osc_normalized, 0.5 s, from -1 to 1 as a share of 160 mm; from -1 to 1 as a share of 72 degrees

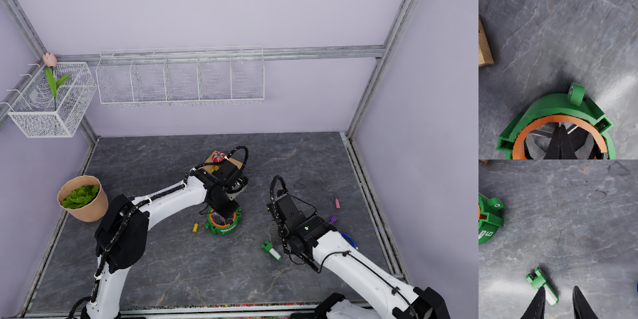R 247 -195 110, 49 5 -87, 9 -100 0, 28. L 350 -26 49, 20 -19 -96, -71 -70 -1, 1. Camera -106 -60 888, 63 -1 -78, -2 -100 -1

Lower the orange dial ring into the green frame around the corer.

[0.000, 0.000, 0.000, 0.000, 0.000, 0.000, 0.38, 0.001, -0.001, -0.020, 0.000, 0.000, 0.000, 1.00]
